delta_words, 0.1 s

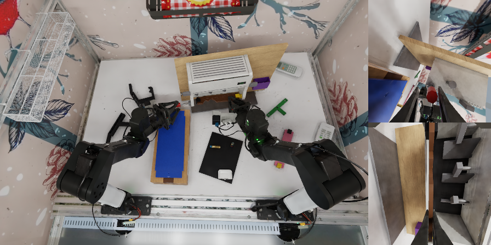R 132 721 407, -34 19 92, -1 -98 20, 6. L -89 728 385, 70 22 68, -5 -93 36, 35. Camera 853, -7 92 39, 100 8 0

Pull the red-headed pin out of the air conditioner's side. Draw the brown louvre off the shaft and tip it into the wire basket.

R left 8 down 1 near 1 ccw 1 close 6 L left 1 up 4 away 2 tipaway 1 open 1
